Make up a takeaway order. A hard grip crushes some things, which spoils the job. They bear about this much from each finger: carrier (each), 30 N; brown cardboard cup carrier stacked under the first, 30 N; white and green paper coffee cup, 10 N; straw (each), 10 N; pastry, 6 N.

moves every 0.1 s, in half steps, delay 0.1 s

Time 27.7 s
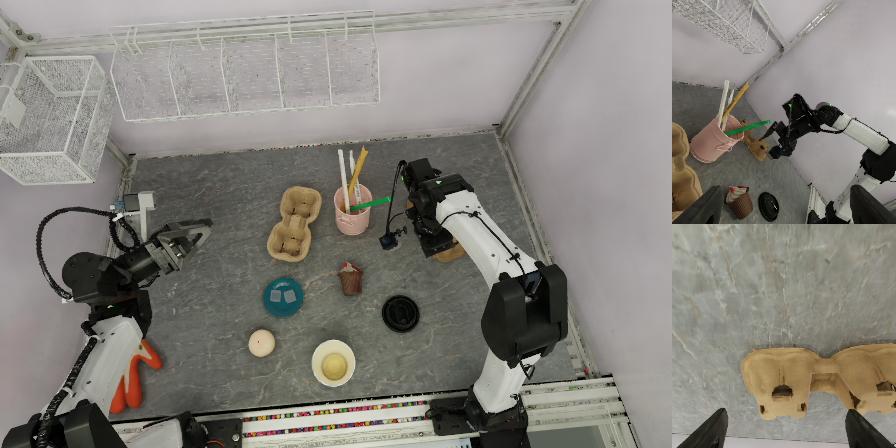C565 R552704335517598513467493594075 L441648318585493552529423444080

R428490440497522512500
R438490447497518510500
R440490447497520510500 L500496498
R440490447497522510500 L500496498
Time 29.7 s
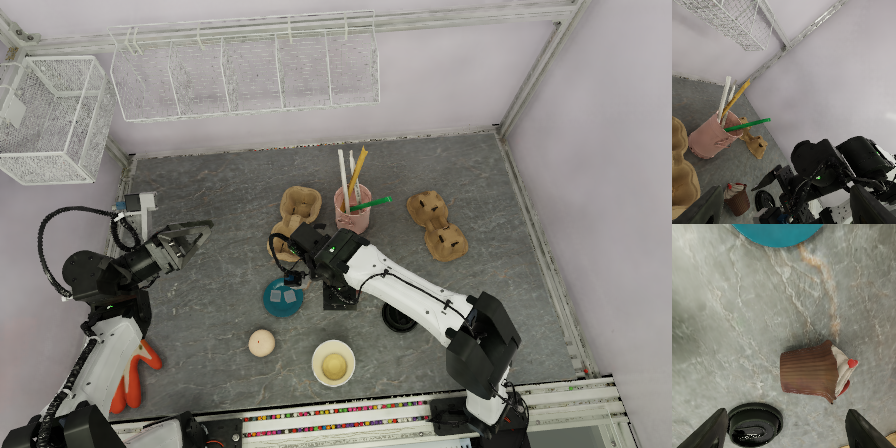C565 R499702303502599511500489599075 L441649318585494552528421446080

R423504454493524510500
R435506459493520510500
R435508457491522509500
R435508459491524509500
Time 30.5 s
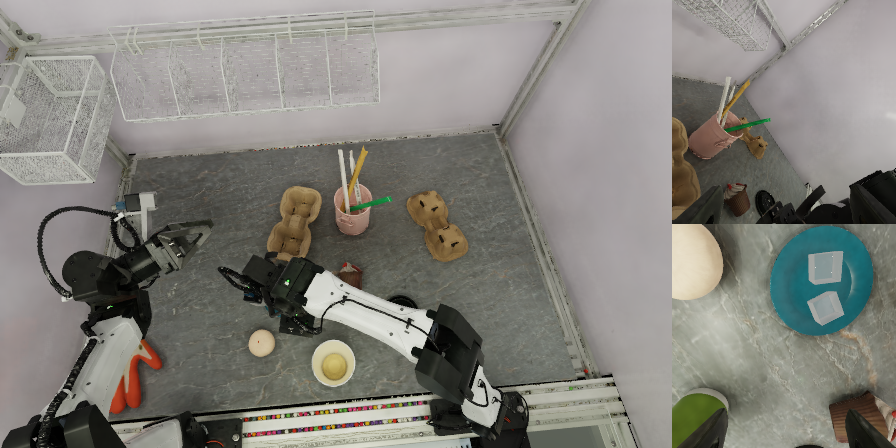C565 R478703291496599509515491598075 L441649318585494552528421446080

R421512454495522510500
R435512457493518510500
R437514459493518510500
R442514466493520510500
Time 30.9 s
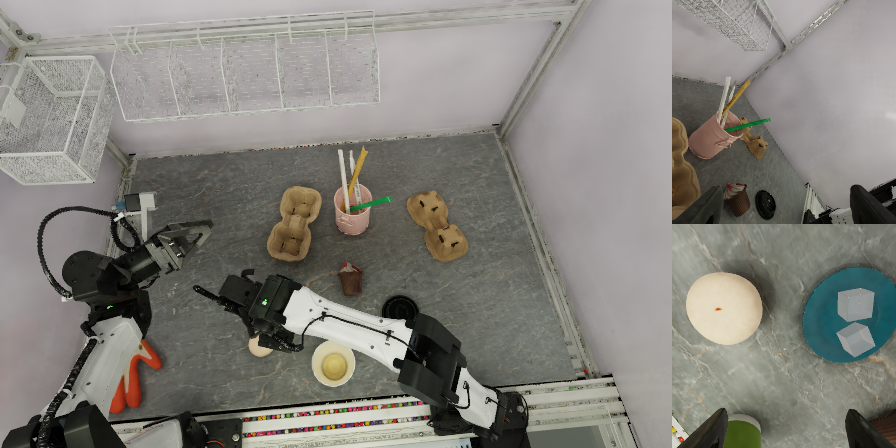C565 R468704284494599509521493597075 L441649318585494552528421446080

R440514467495520510500
R444516466495516508500
R458512475496514506500
R465512481496514506500
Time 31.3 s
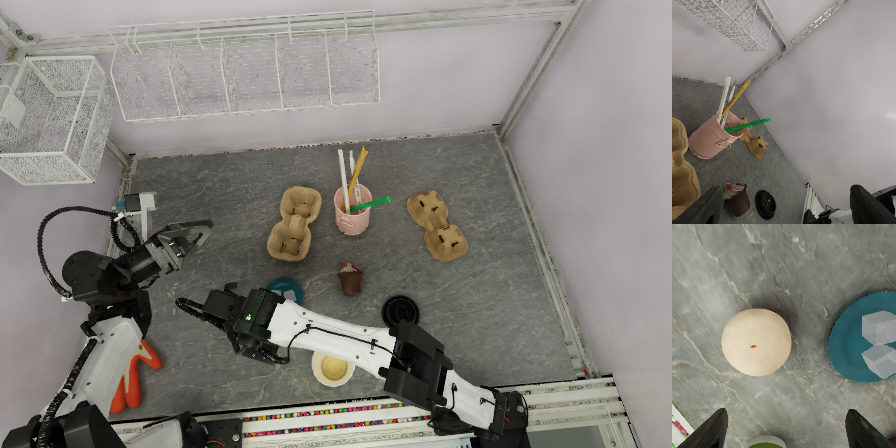C565 R461706279491599509528494596075 L441649318585494552528421446080

R473514488496514506500
R477516488496512506500
R475516486496510506500
R471516486496508506500
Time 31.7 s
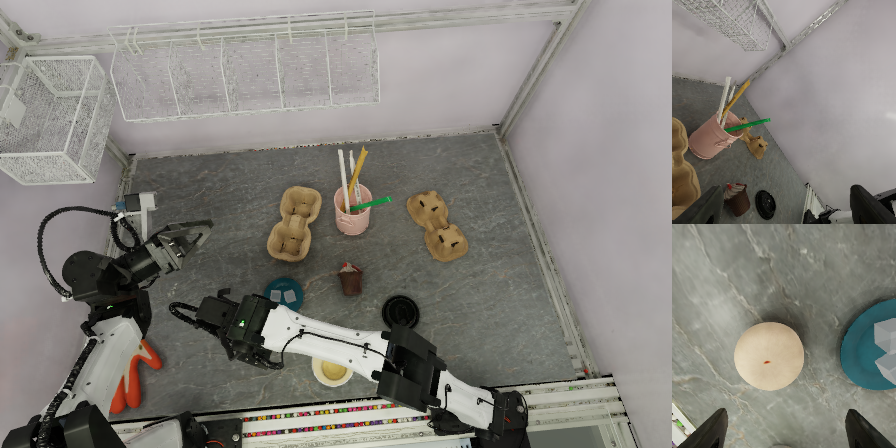C565 R458708278491599509532495594075 L441649318585494552528421446080

R471516486496508506500
R469514488496508506500
R473512490496506506500
R479508492498506506500
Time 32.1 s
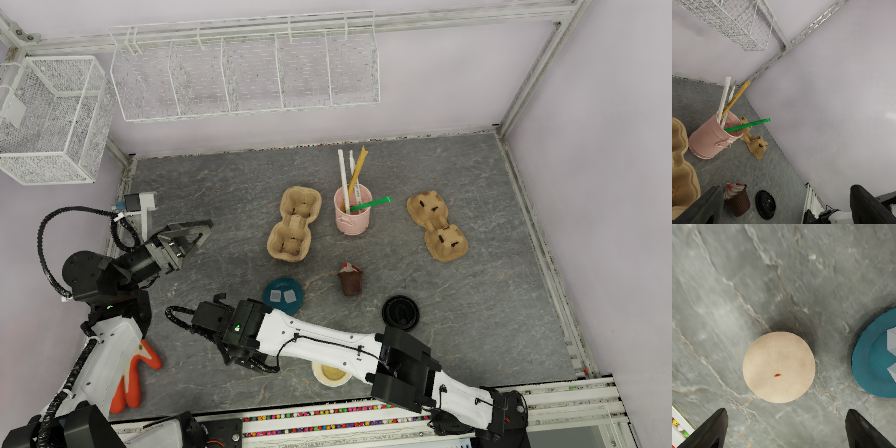C565 R456710276491599509535495594075 L441649318585494552528421446080

R484506493498504506500
R486504493498504506500
R488504493496502504500
R490506493
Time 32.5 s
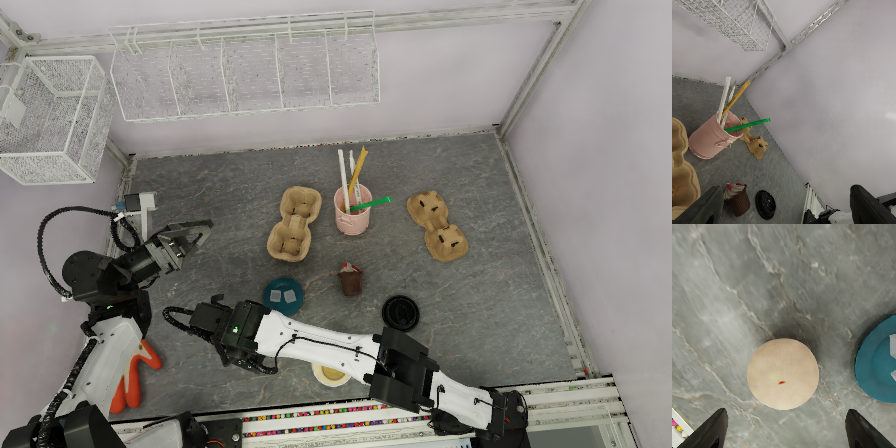C565 R455710276489599509536495593075 L441649318585494552528421446080

R490504493
R492504495
R492502497
R494500500
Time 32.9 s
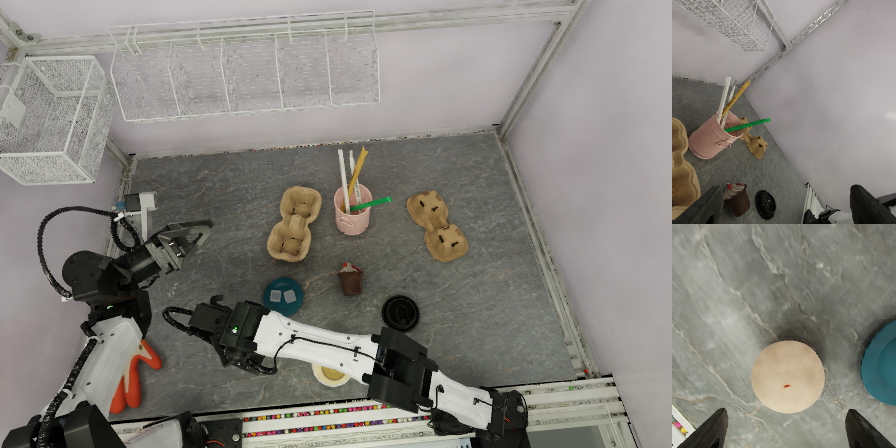C565 R454711275489599507536497593075 L441649318585494552528421446080

R496496502
hold
hold
hold
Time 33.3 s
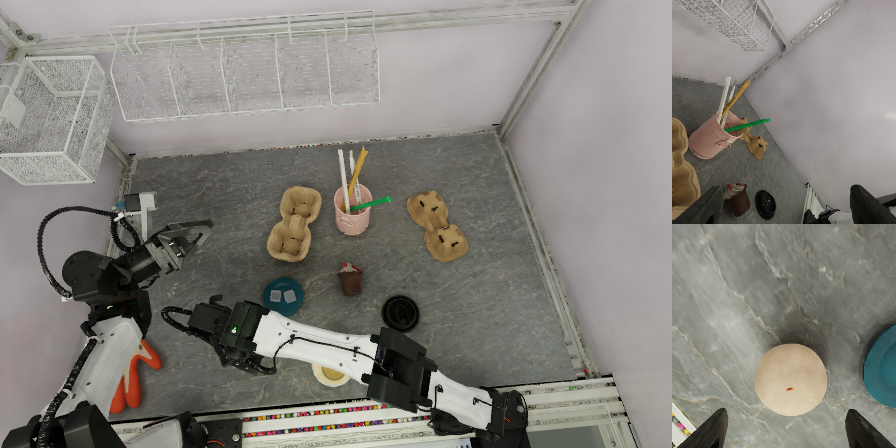C565 R454710275488599507536498593075 L441649318585494552528421446080

hold
R501508508502504502500
R503514516502508502500
R503524514502508502500
R507528513
R505530510
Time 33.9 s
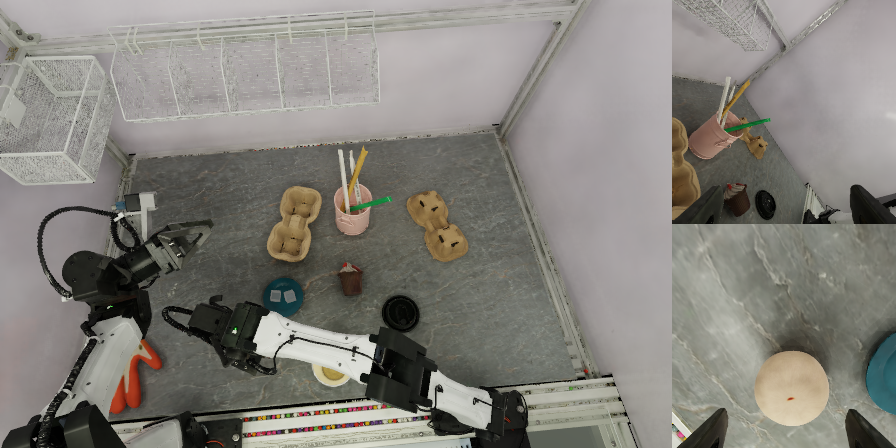C565 R453712276487599507538498593075 L441649318585494552528421446080

R505528510
R505530510
R507532509
R507530509
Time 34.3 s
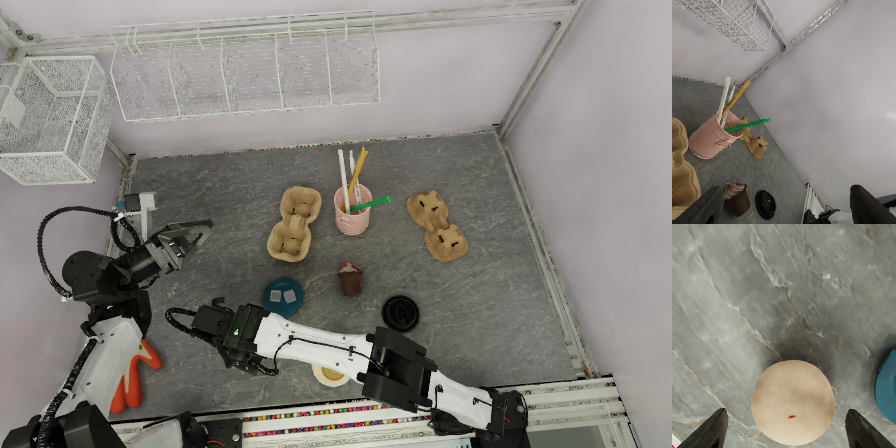C565 R452716276486599507538498592075 L441649318585494552528421446080

R507528511
R509528509
R511528509
R512524507500502494500
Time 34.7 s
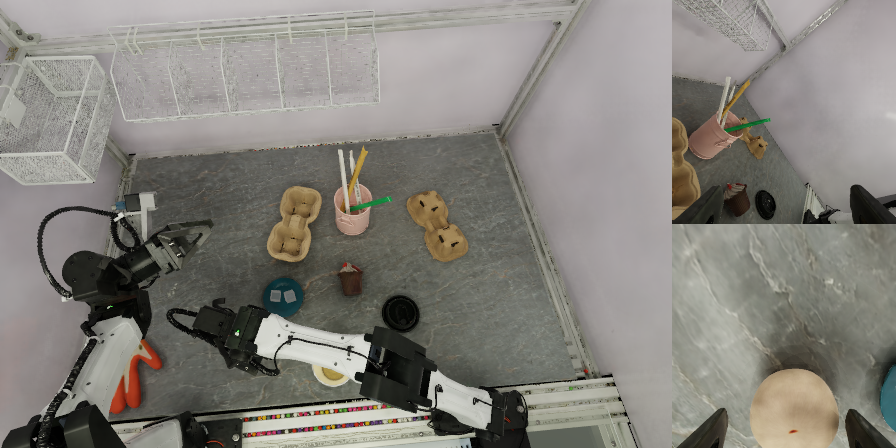C565 R451717276485599508538498592075 L441649318585494552528421446080

R514522507500502494500
R514520507
R514514507
R514514507500502496475
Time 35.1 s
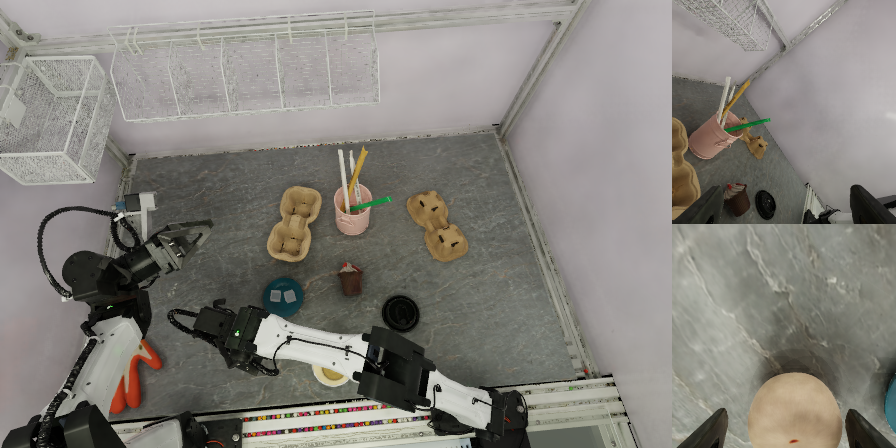C565 R451719276486599508538498592075 L441649318585494552528421446080

R514514507500502496475
R512512507500502496486
R510506507
R508502507
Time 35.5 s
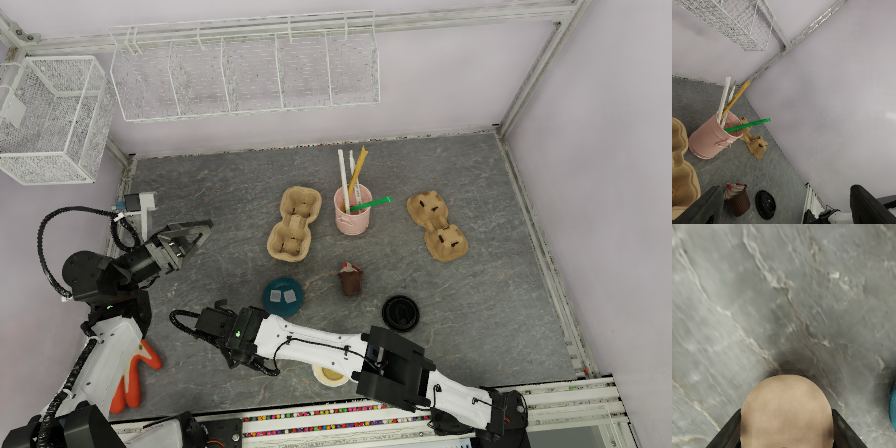C565 R452720276486599507538498592052 L441649318585494552528421446080

R508502505
R506480502
R504458500
R504440502492502505500
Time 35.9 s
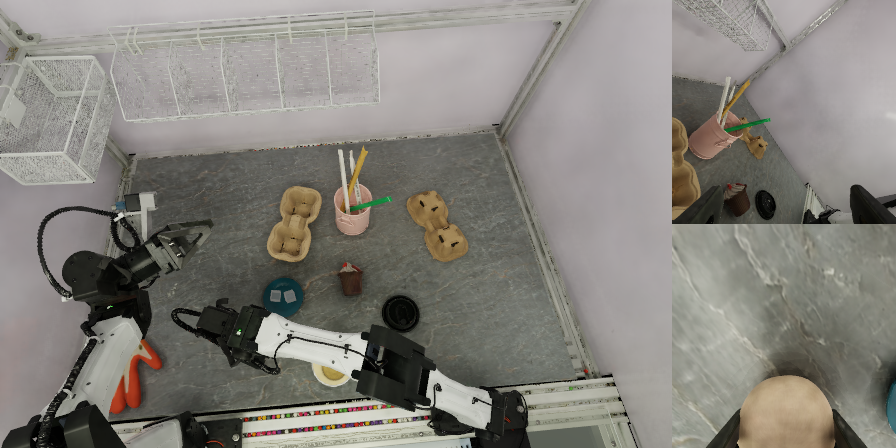C565 R453720276488599507539498592052 L441649318585494552528421446080

R500426504485506513500
R503412512476508524500
R505390516469510536500
R504370520466510548500
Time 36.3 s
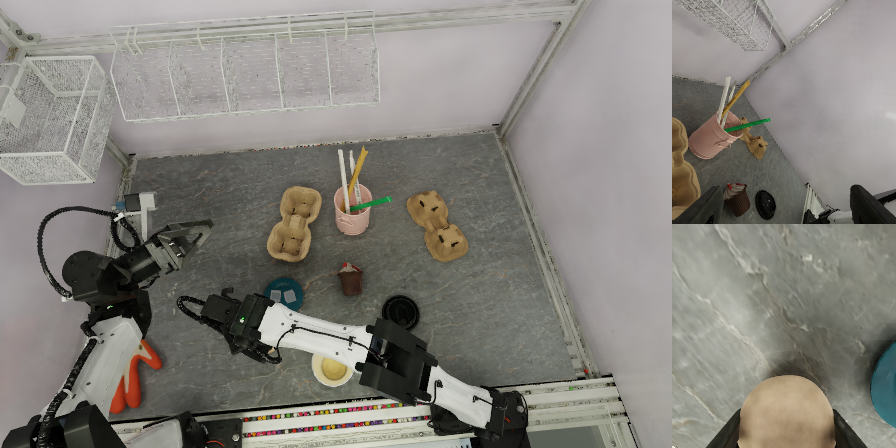C565 R456717279487599500543505590052 L441649318585494552528421446080

R504364520466508554500
R499370520466506556500
R497378516464504555500
R495382514464502555500
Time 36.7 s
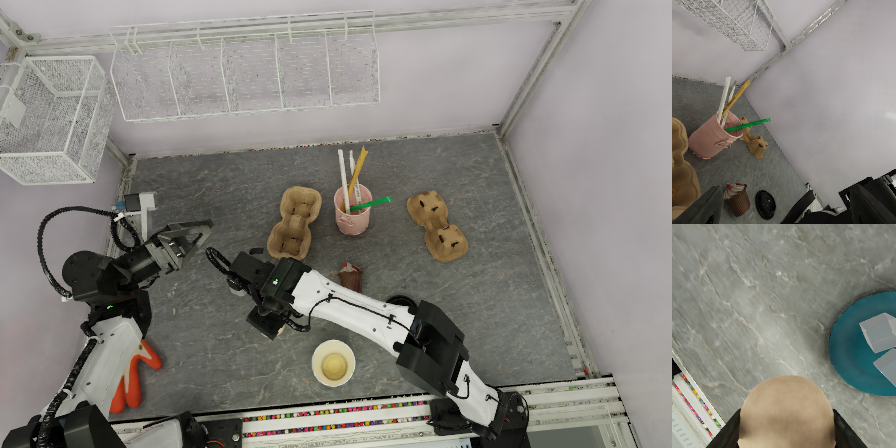C565 R460703286468594487549528582052 L441649318585494552528421446080

R497378512464500555500
R497372512466500558500
R499368510465500560500
R501366508465500560500 L511504493508500503500
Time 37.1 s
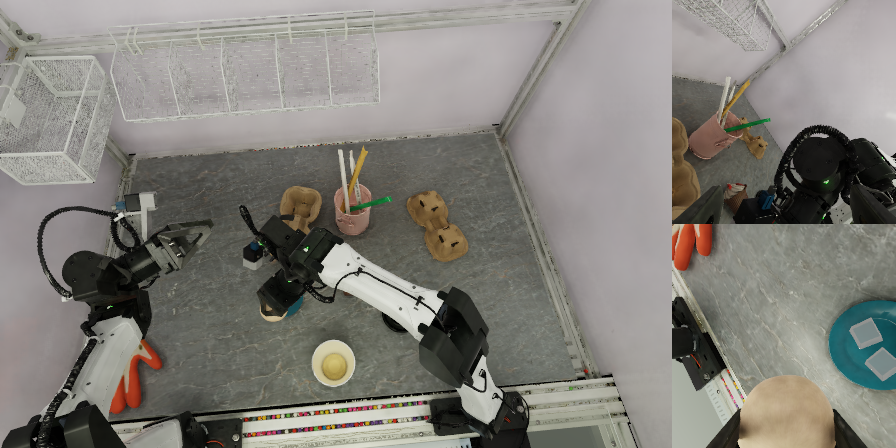C565 R463693293450582474547552572052 L441649318585494552528421446080

R501364508465500560500 L521506486514498505500
R503362510465500560500 L534512472523496510500
R507362511466502558500 L541518463533492513500
R513360513466502558500 L545518461543490515500
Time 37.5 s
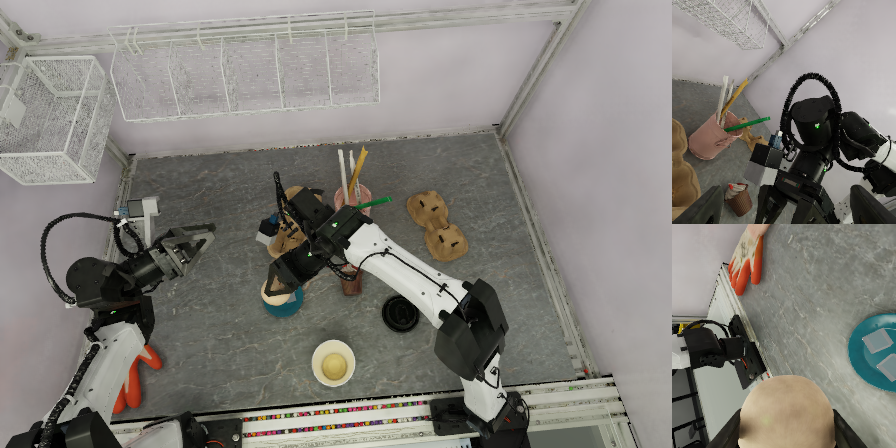C565 R466682299432564465539572557052 L444650314585493552530425442080

R517358513466500558500 L541516465547486516500
R519354515468496558500 L540514469549486516500
R521354516472494558500 L538510469549484516500
R516368505480490551500 L530506478541486513500
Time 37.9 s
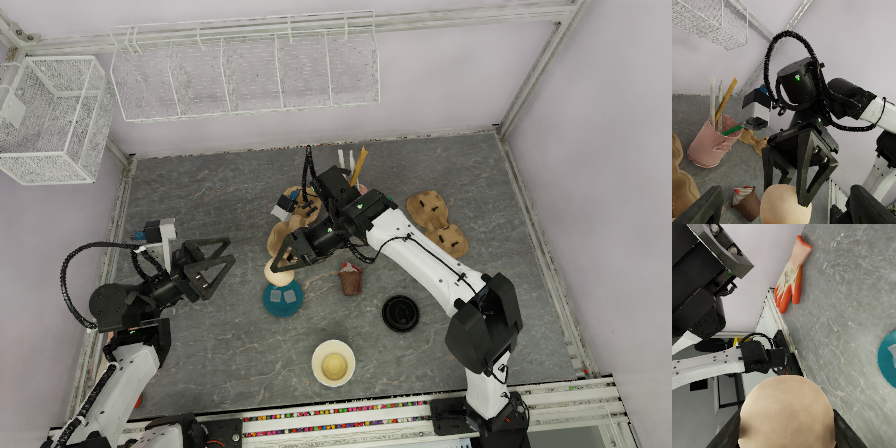C565 R470670306419543461527588540052 L452653307585489552536439429080

R509390493491488541500 L530508478541484513500
R502410478498488530500 L530510480539484513500
R500424478504490524500 L530514478535486511500
R500430478506490521500 L527508484535486511500
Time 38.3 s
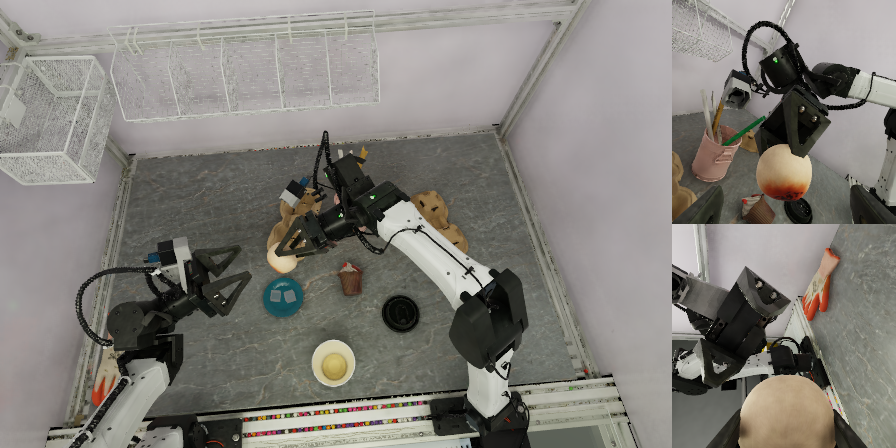C565 R471664309414530458517594531052 L458655302584485552541455421080

R502434478508490521500 L521506492533484509500
R502436478509490519500 L519504493529486508500
R501440480509492517500 L514504495526486506500
R499452484509494515500 L508502499520488505500
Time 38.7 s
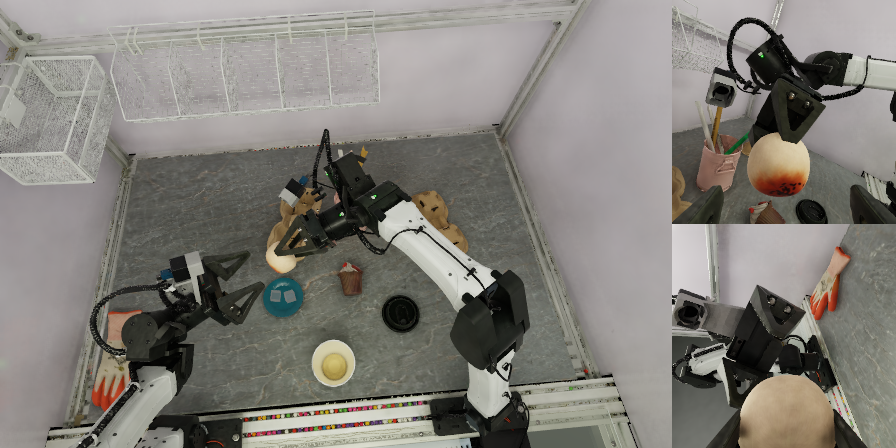C565 R471660308414526456513594531052 L462656299583482552545468417080

R499472490507496509500 L508500501522488506500
R496494496 L510500505524486506500
R494510502 L516502503526486506500
R496514502 L514506505524486506500
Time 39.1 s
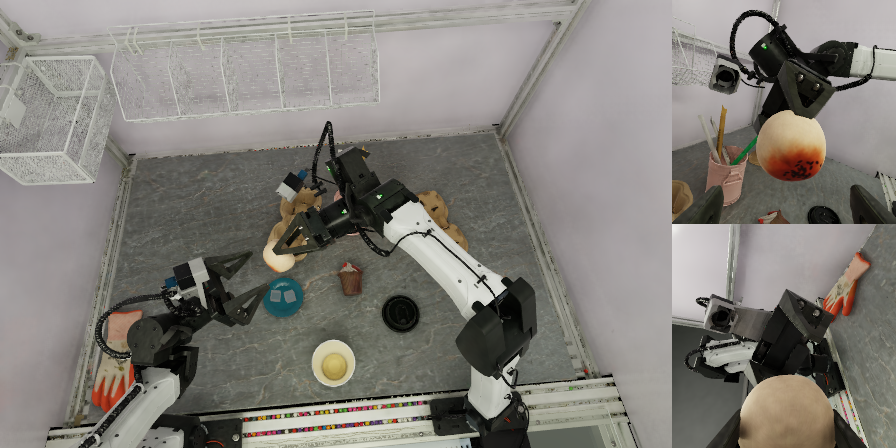C565 R472653306413522455506594535052 L465655298582478553549478415080

R496514504 L505510508516488505500
R498514504 L499510510510490503500
R498514506 L500510506504492502500
R498514506 L500512506502494500500
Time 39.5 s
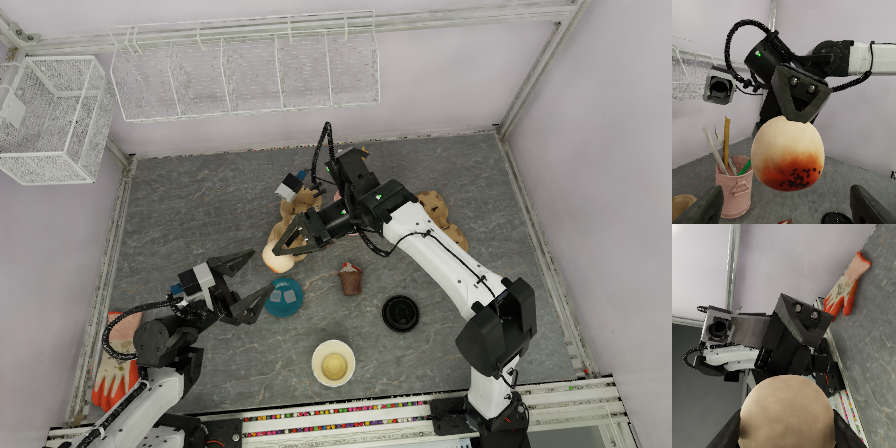C565 R471653306413522455506593535051 L466655299581476554552486416080

R498514506 L500512504
R498514506 L500512504
R498514506 L500512504
R498512504 L500508502
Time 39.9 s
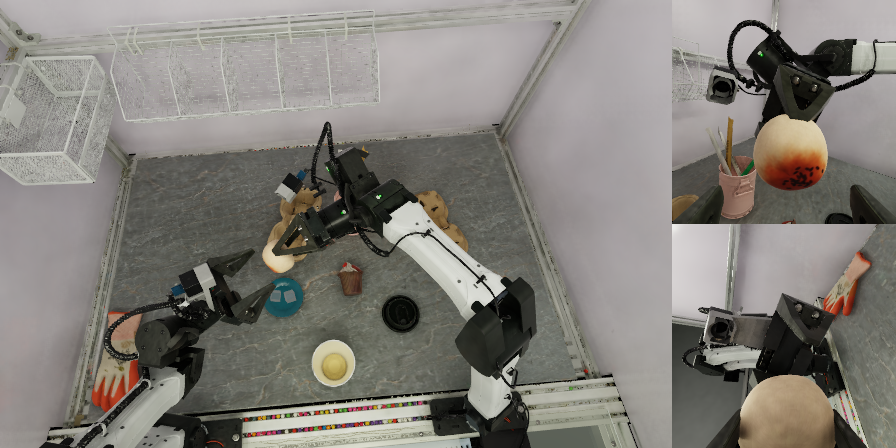C565 R471654306414522455506593535051 L466656299580475555553487416080

R500508504
R500504502
hold
hold
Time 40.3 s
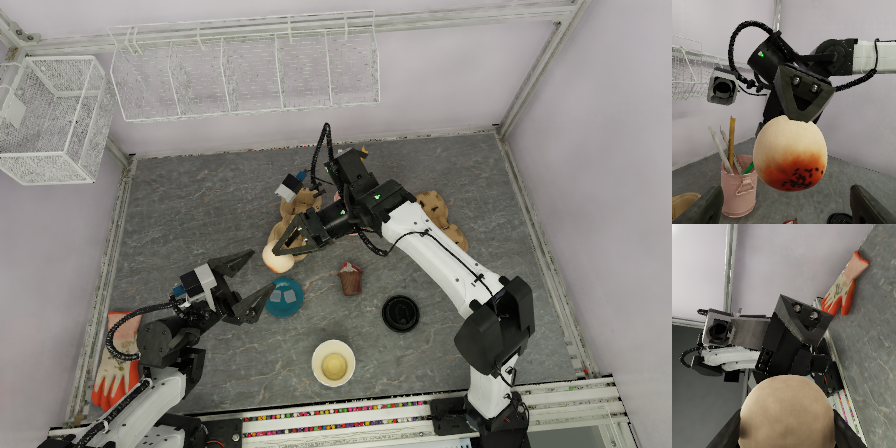C565 R471655306414523455507594535051 L466657299579475556554487417080

hold
hold
L506500500498496500500
L508498501500492498500
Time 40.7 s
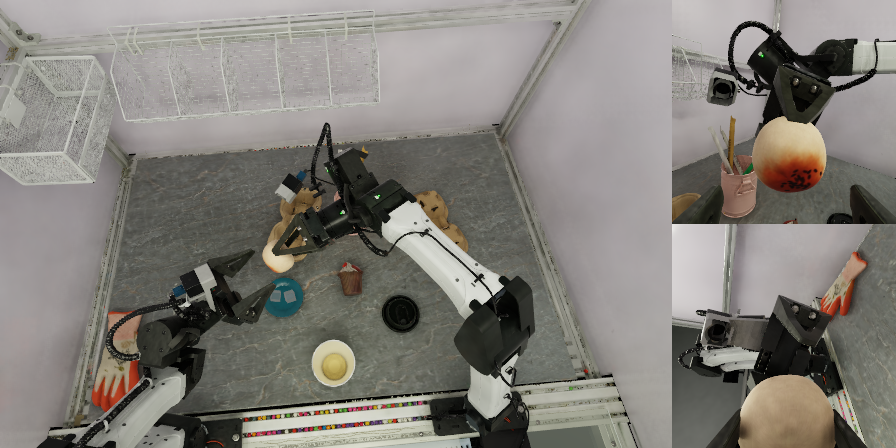C565 R471655306413523456507593535051 L466657299579475556554487417080

L510498503498488498500
L506496504500486498500
L507492513500488498500
L509492517498490500500
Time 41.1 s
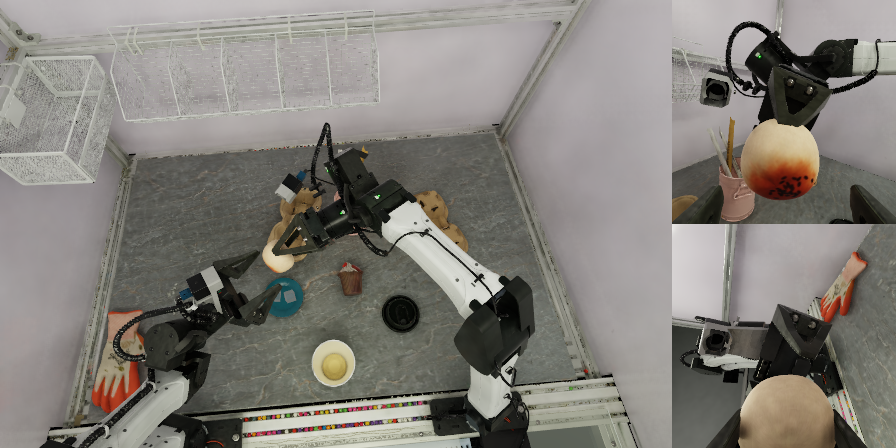C565 R471655306413523456507593535051 L469656299577474558556487419080

L512492523498492500500
L516490525
L516484527
L514486525
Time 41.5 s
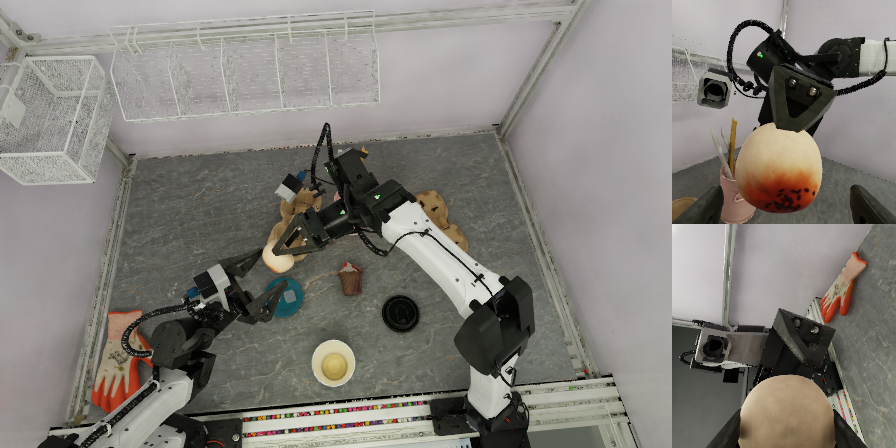C565 R471655306413523456507593535051 L471656301576474560559486420080

L512484523
L510486521
L509486517
L507488515
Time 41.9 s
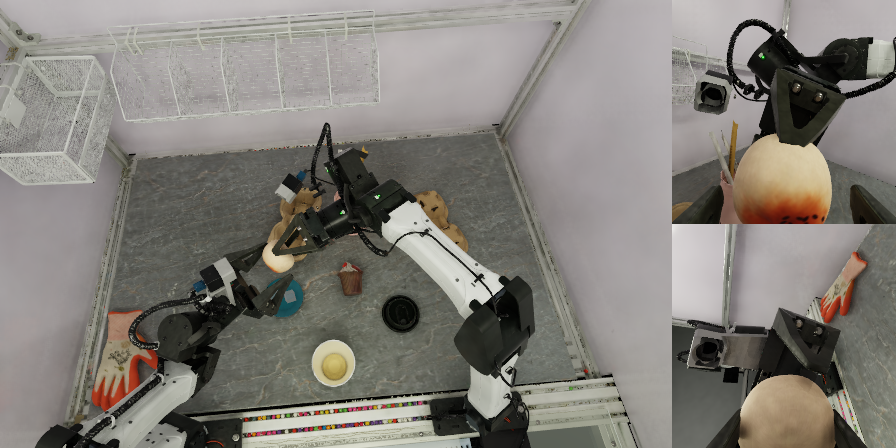C565 R471655306413523456507593535051 L473655303575474561559486421080

L507488511
L505490510
L503490508
L503490508
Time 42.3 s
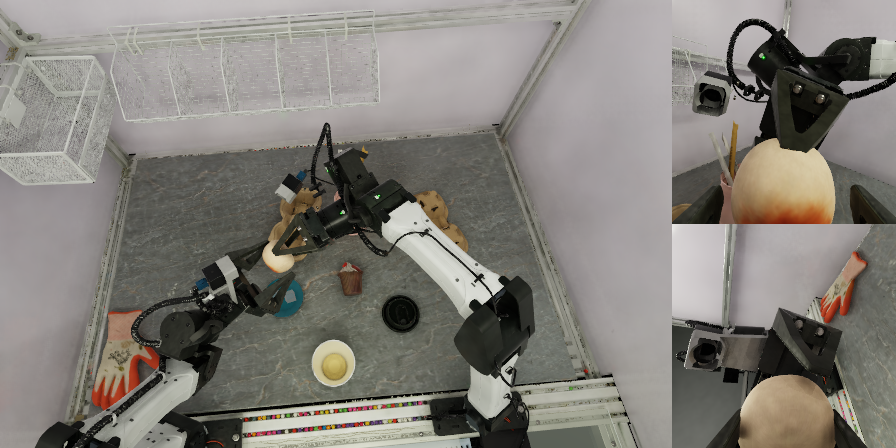C565 R471655306414523456507593535051 L474655304575474561560486421080

L501488508500500500471
L504488506500502500471
L502492506500500500485
L502494502
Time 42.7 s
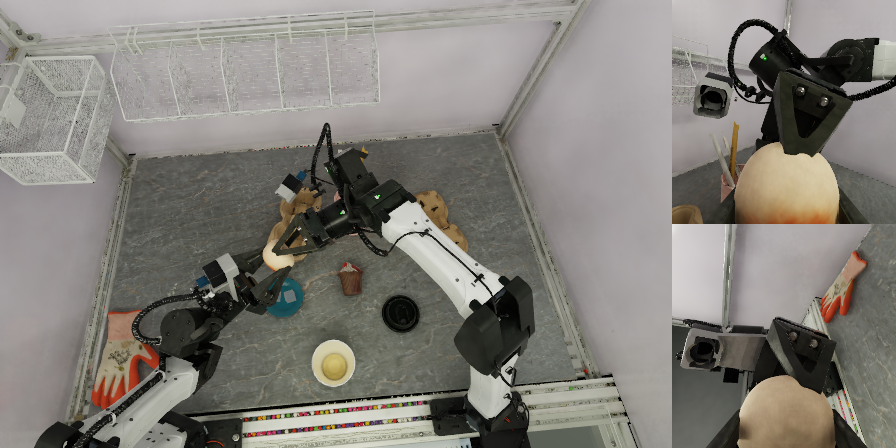C565 R471655306414523456507593535051 L474655305575475561560486421052

L500494500
L500496500
R500500500498500500520 L500496500
R500502500498500500520 L500496498
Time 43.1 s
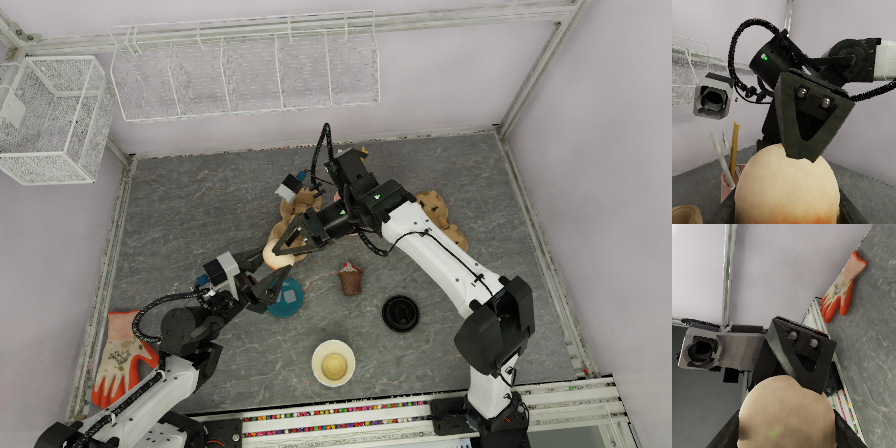C565 R471655306414523456507593535056 L474655305575475561560486421052

R500500500498500500511
hold
hold
hold
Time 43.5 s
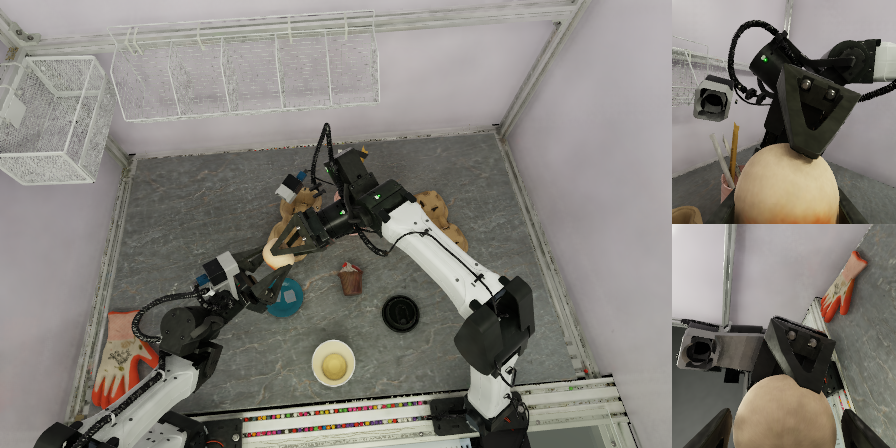C565 R471655306414523456508594534070 L474654305575475561560486421052

R518498507
R533494516
R552486526
R566476533
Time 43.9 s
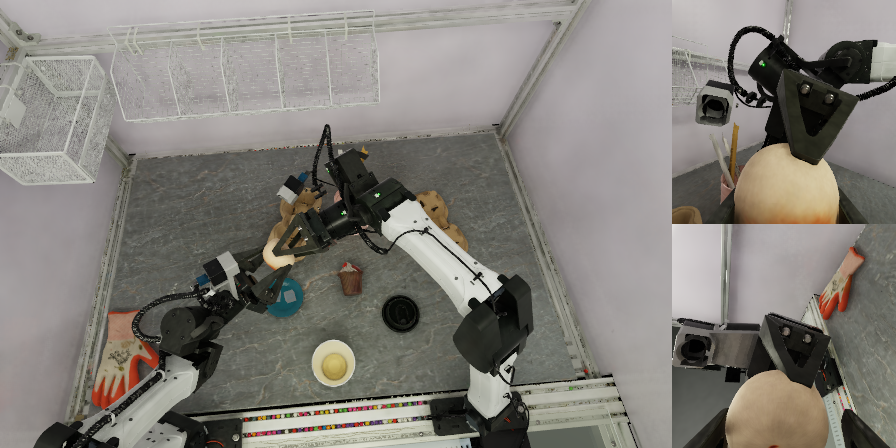C565 R473656307414524455509594533070 L474654305575475561560486421052

R572486525508502501500 L492504497496498506500
R572504509510502495500 L486508497491494511500
R569530495515502489500 L488516501485494519500
R568546497521502486500 L491530507480494527500
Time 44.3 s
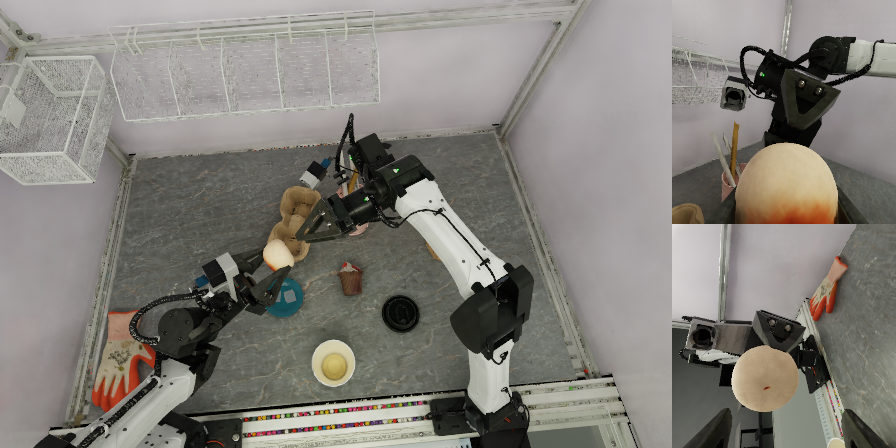C565 R483656314413527459511593536070 L474653304575477562561487421052

R562548497521502484500 L495540518476494526500
R568542499525502484500 L496552526474496530500
R572534499531500484500 L500556528472500532500
R572530497531500484500 L500554526474502532500
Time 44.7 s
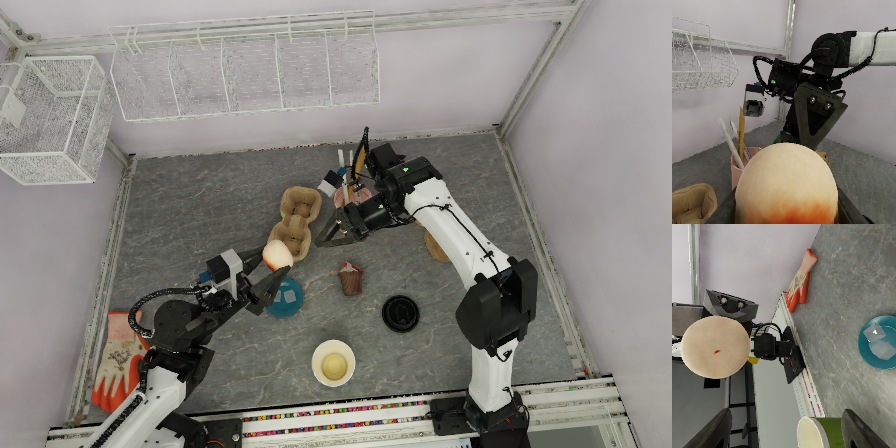C565 R491667316415536462520589541070 L474656305575491565564488424052

R552514496525500488521 L502556528471504536500
R533496490519498493521 L506568531467508542500
R517484487514498497512 L505578536463508545500
R513480487510498499500 L503588534460508547500
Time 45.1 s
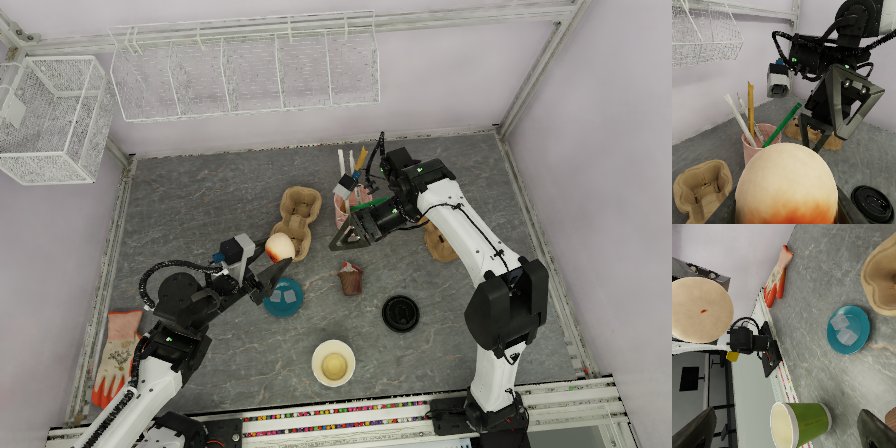C565 R498672317417544466525584547091 L474660311575510566566492426052

R511478487508498499500 L498594528458508547500
R511478489508498501500 L494592526460508547500
R509478489506498500500 L490588523460508549500
R505484490 L488586521462506549500
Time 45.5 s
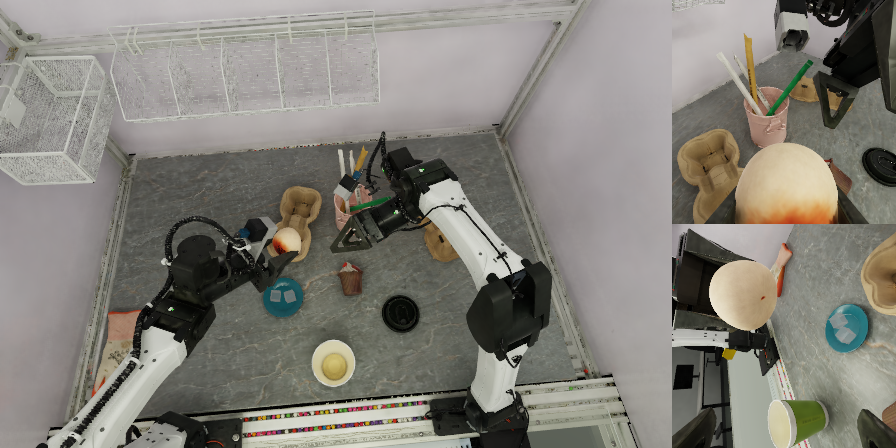C565 R499671316417545467525583550091 L475669317572537559565495424052

R502494496 L487584519460506549500
L485584517460506549500
L481584515460506549500
L481582511460506549500
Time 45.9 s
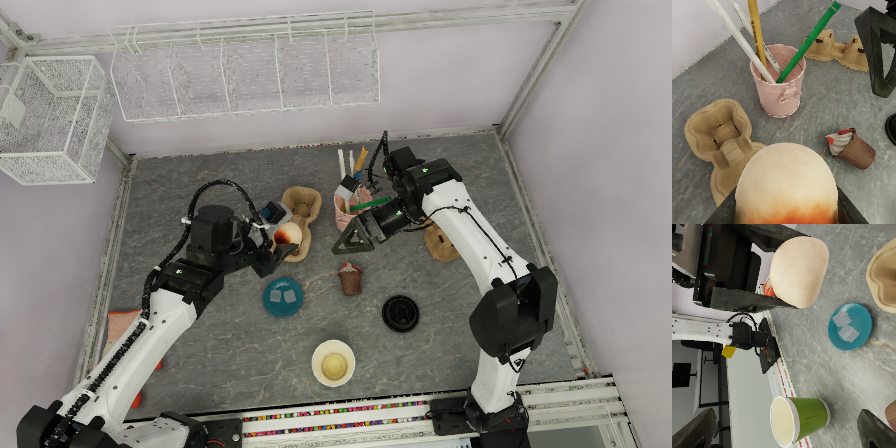C565 R499669315418546466525582551091 L474677324561560551565499424052

L481582509458506547500
R498502504 L479580508458506547500
R498502504 L477580508456506549500
L475580506456504549500
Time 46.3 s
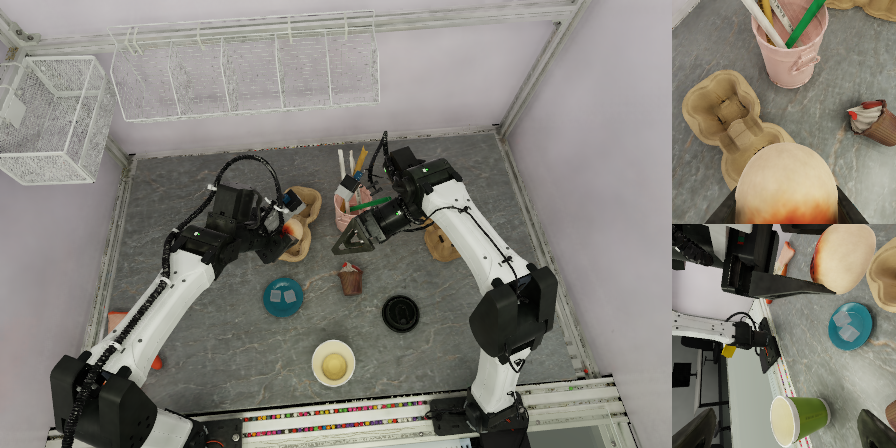C565 R499669315418546466525582551091 L473685330547579540563502422052

L476580504456504549500
L472580500454504549500
L473566486463502537500
R500504502 L473562482463502535500
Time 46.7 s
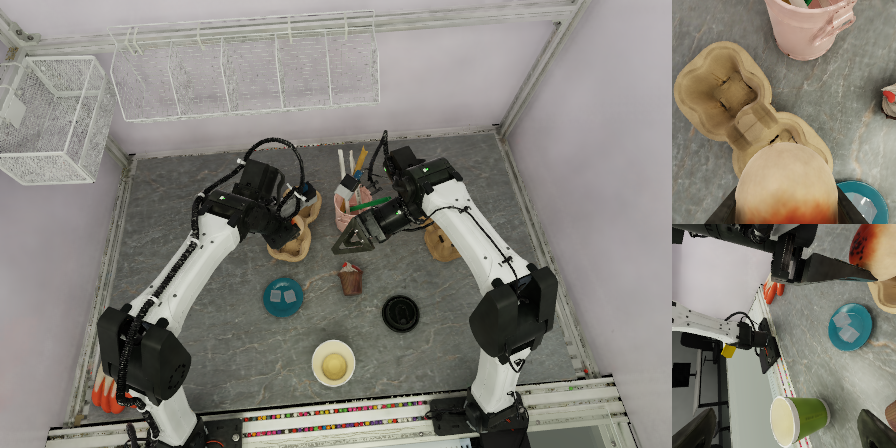C565 R499669315418546467525582552091 L472693336530591528560505420052

R500504502 L474556476463502533500
R500504502 L481550489468502530500
R498504502 L479552480470502524500
L478552470468502524500
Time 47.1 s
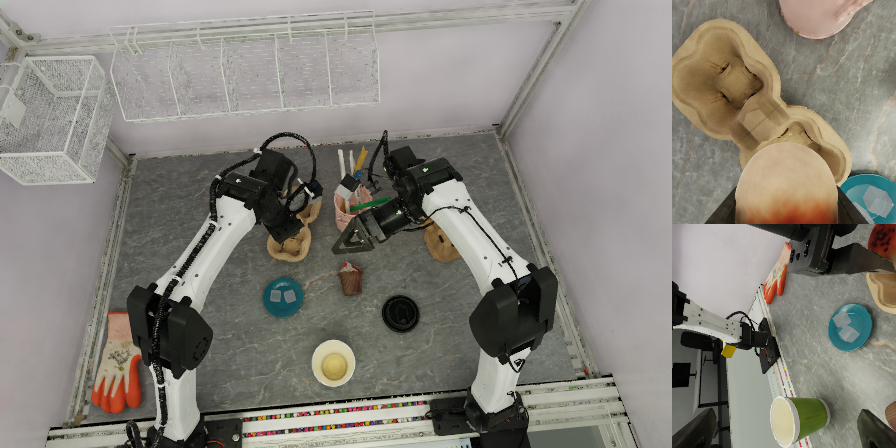C565 R499669315418546467525582552091 L470697339518596520558506419052

L480546470470502520500
L486544477472504520500
L486548473473504518500
L484548473470504520500
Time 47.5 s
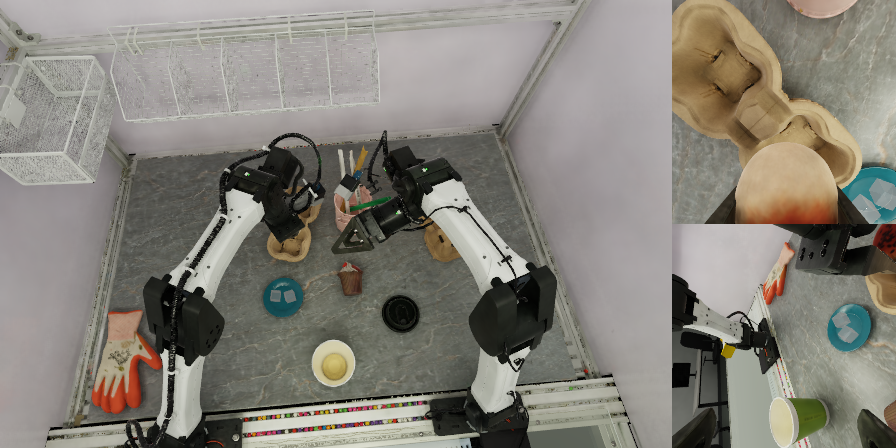C565 R499670315418546467525582552091 L469700339510598514556506418052

L484546471473502518500
L484540471475500514500
L484534467477500510500
L486528469479500508500
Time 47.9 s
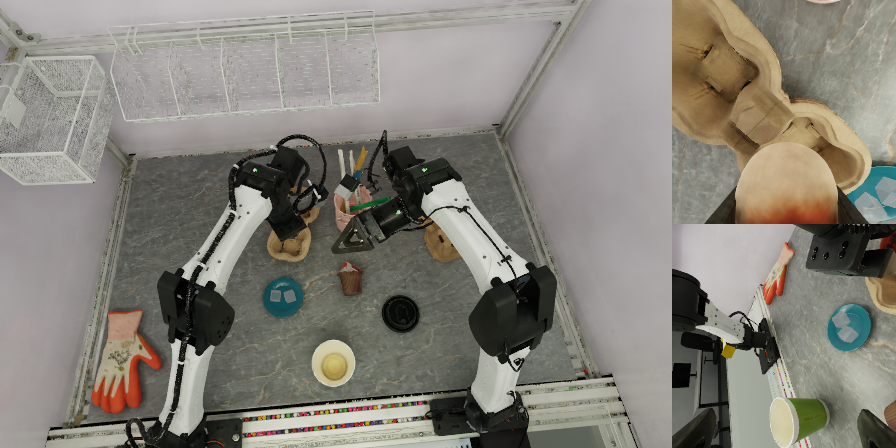C565 R499670315418546467525582551091 L469703339505599510555505416052

L488526473481500507500
L490528473481498507500
L490532473481498507500
L490530477484498505500
